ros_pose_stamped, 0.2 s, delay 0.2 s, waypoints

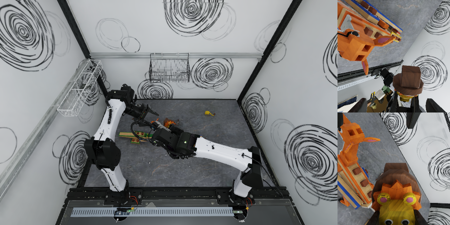R 274 45 272, 87 5 -49, 44 -51 74, 35. L 322 143 283, -1 -78 -62, 50 -54 68, 64. Camera -126 65 886, 64 -1 -77, 0 -100 1
right_pose: {position: {x: 0.2745, y: 0.0455, z: 0.2722}, orientation: {x: 0.744, y: 0.438, z: 0.448, w: 0.232}}
right_gripper: {position: 0.0348}
left_pose: {position: {x: 0.3224, y: 0.1425, z: 0.2834}, orientation: {x: 0.871, y: 0.230, z: -0.114, w: 0.418}}
left_gripper: {position: 0.0645}

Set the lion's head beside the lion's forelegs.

right_pose: {position: {x: 0.2722, y: 0.0584, z: 0.2748}, orientation: {x: 0.742, y: 0.438, z: 0.458, w: 0.217}}
right_gripper: {position: 0.0231}
left_pose: {position: {x: 0.3213, y: 0.1382, z: 0.2998}, orientation: {x: 0.869, y: 0.212, z: -0.092, w: 0.438}}
left_gripper: {position: 0.0651}
